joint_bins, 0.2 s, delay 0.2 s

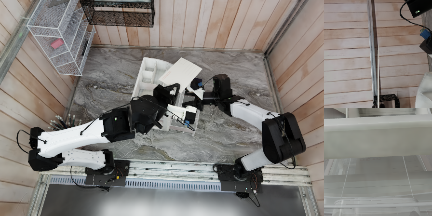R joints 23 88 47 5 -52 -28, 295 -38 155, 15 92 -36, 98 -17 -4, 62. L joints -73 62 66 -13 -39 85, 200 11 391, 82 -56 -12, -9 7 -99, 1. Camera -166 42 934, 47 2 -88, 4 -100 0

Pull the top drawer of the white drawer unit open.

110 123 130 96 116 100 191 128 128 128 128 128 128 0
